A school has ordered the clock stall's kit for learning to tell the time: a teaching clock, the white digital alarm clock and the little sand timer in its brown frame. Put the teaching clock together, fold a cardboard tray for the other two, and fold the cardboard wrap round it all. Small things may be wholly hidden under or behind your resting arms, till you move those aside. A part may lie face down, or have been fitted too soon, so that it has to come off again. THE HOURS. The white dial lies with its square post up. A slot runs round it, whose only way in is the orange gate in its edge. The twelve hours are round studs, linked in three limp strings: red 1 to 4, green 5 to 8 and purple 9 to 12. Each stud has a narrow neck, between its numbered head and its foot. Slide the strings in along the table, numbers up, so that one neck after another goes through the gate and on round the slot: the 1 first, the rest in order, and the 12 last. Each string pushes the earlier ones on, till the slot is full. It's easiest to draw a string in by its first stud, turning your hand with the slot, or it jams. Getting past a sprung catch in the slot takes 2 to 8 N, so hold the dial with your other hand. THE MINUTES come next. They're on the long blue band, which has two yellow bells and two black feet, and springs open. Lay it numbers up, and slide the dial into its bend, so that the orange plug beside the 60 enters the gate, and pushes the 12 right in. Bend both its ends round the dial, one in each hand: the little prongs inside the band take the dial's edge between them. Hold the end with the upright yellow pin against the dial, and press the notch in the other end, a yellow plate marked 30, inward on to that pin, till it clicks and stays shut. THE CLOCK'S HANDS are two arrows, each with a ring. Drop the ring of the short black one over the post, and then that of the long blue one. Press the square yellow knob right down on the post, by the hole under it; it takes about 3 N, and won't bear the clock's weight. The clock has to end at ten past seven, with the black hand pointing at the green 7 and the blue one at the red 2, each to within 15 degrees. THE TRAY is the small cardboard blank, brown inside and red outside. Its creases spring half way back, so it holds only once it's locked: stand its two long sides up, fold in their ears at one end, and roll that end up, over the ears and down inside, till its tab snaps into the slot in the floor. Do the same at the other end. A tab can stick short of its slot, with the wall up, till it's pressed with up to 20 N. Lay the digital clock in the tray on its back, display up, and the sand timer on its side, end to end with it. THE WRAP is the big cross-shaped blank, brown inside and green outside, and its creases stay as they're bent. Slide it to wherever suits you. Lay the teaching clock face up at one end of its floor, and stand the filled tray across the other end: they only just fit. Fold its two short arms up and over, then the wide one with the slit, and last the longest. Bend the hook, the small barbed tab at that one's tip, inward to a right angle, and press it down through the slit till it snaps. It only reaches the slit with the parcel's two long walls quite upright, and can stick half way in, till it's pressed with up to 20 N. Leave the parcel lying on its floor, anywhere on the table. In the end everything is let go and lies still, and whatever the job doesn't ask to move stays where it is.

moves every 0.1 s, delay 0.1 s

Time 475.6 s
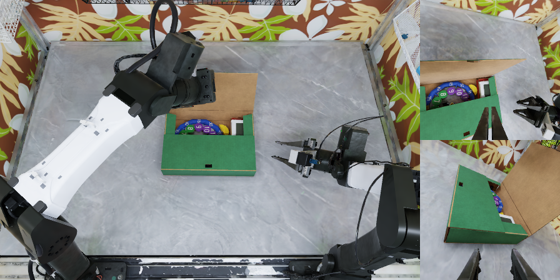C566 R542694328408523532518452586037 L498648351543571556589457486000

L502508548
L504523543500503502500
L506530539499504502500
L506538533499504502500
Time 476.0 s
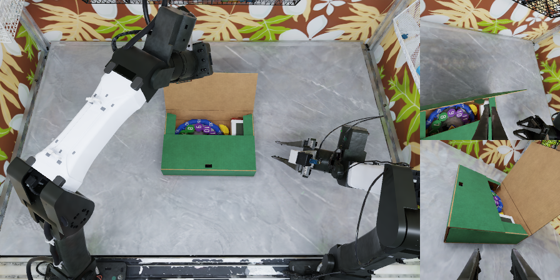C566 R542694328408523532518452586037 L497650367543569559589456487000

L508539534501504500500
L508541532503503500500
L508543532503503499500
L507535509500503502500
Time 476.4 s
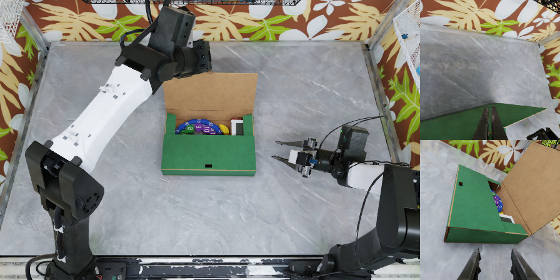C566 R542694328408523532518452586037 L497657375544567560588455486000

L507524487497503504500
L507514470494503506500
L504510460492503508500
L504510452489503509500
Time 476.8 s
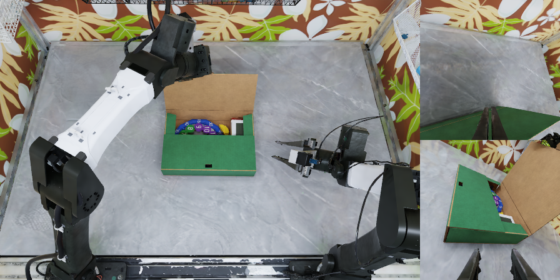C566 R542694328408523532518452586037 L497660373543568559589456486000

L501512450488502509500
L499518447486501511500
L497523444484500513500
L497526453484500512500
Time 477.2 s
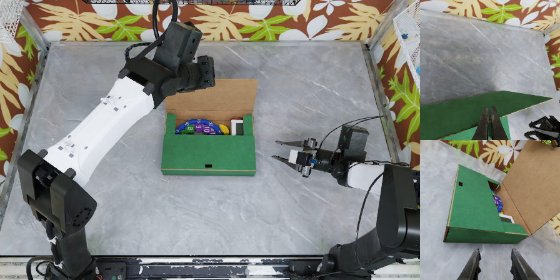C566 R542694328408523532518452586037 L498658359539574554591461487000

L496532451484500514500
L495536449483499517500
L495535455485499516500
L494541453483499518500
